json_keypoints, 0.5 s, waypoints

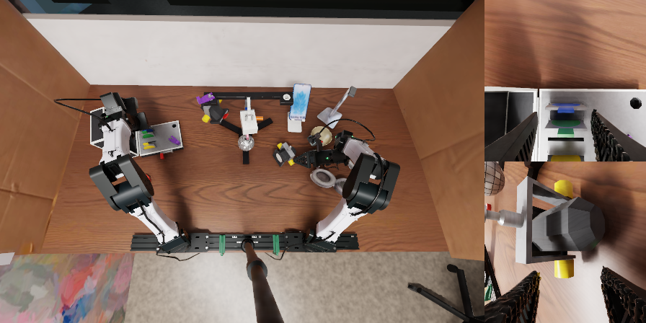R 339 -230 56, 14 77 -62, 38 -62 -68, 53. L 476 453 116, 50 12 -86, 22 -97 -1, 48. Camera 26 39 902, 33 -2 -94, 0 -100 2
{"right": {"points": [321.9, -322.2, 130.6, 324.8, -207.0, 80.9, 352.9, -252.7, 30.8]}, "left": {"points": [415.5, 438.1, 218.6, 483.5, 419.7, 115.7, 468.5, 485.7, 116.2]}}

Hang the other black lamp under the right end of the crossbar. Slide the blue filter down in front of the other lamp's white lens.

{"right": {"points": [312.8, -299.3, 109.5, 316.0, -183.2, 61.8, 341.7, -228.5, 9.9]}, "left": {"points": [422.6, 438.8, 184.4, 487.7, 419.7, 79.8, 472.2, 485.7, 80.1]}}
